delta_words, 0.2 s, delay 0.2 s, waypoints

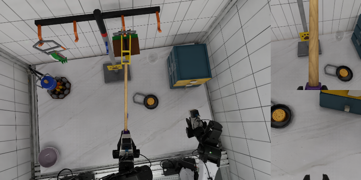R 289 972 26, -21 77 60, 95 1 31, 17. L -36 760 -37, -4 42 91, 100 6 2, 20. Camera 1164, 0 98 19, 100 0 0

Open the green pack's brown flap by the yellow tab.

R right 0 tipnear 1 open 1 L right 16 up 24 away 8 tipaway 3 tipright 5 close 11
